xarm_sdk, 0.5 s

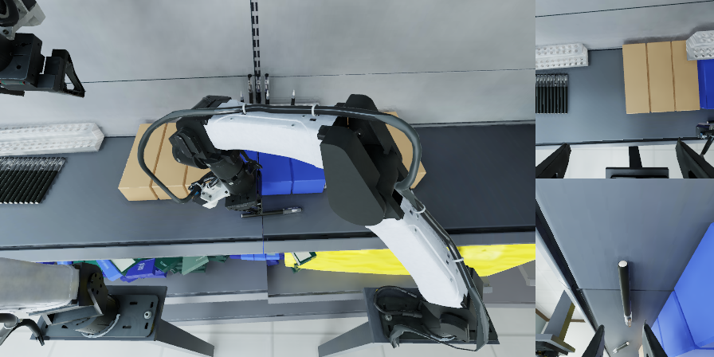R 220 25 47, 2 -33 -94, 100 3 1, 31. L 276 354 303, 46 1 -89, -1 -100 -2, 92. Camera -84 0 557, 59 0 -80, 1 -100 0
right.set_servo_cartesian([219.9, 24.9, 47.3, 179.3, 19.2, 91.7])
right.set_gripper_position(291)
left.set_servo_cartesian([276.3, 354.1, 302.6, -178.9, -27.4, -1.1])
left.set_gripper_position(850)

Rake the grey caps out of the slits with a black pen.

right.set_servo_cartesian([218.7, 42.9, 40.3, 180.1, 19.9, 96.3])
right.set_gripper_position(280)
